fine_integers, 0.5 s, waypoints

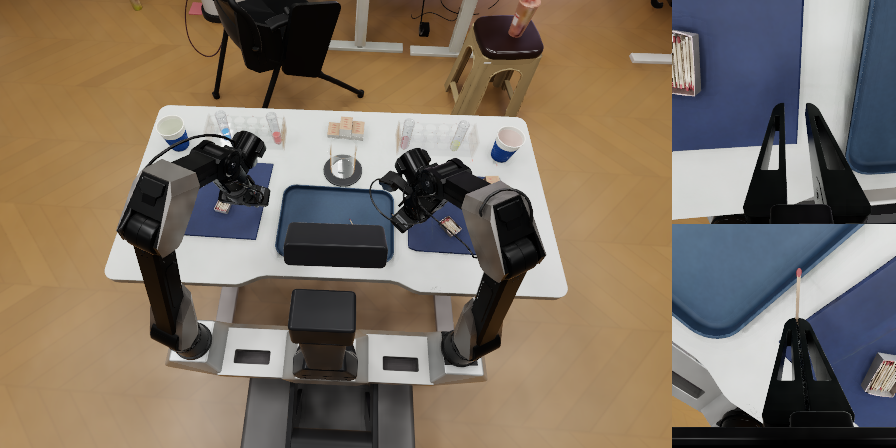R 277 -182 73, 15 17 -97, 72 -69 -1, 1. L 317 199 70, 24 -6 -97, -9 -100 4, 13. Camera -177 -21 909, 47 1 -88, 2 -100 1
27723,-18160,7319,-27883,-11880,-3151,66,31714,19897,7031,30684,-1359,3801,1343

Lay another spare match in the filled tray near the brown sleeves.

26796,-26144,7146,-28704,-10176,-3273,0,30330,11890,6584,30438,750,4266,1486
